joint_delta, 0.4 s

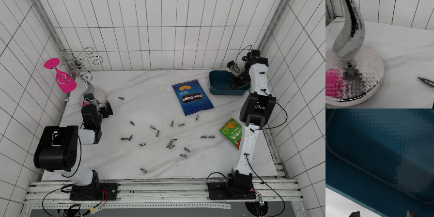R joints -15 143 141 -73 -12 -40, 531 -402 95, 30 13 -94, 45 -89 2, 41. L joints 1 90 25 46 -9 -8, 406 333 104, 93 16 -32, 20 -98 8, 92. Camera -175 -3 909, 57 0 -82, 0 -100 -1

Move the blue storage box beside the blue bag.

R482525516473433129499
